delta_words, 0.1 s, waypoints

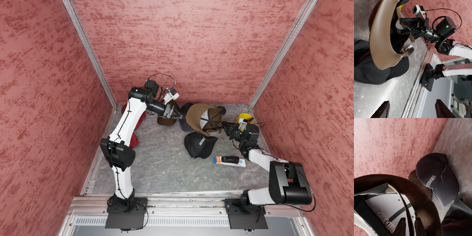R 295 692 523, -50 21 84, 24 97 -10, 8. L 13 551 459, 86 51 -7, 36 -70 -61, 50. Camera 890, 1 77 63, 100 -1 0

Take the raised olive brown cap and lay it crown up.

R left 11 up 40 near 13 tipaway 10 ccw 4 tipright 1 close 8 L up 1 near 1 cw 1
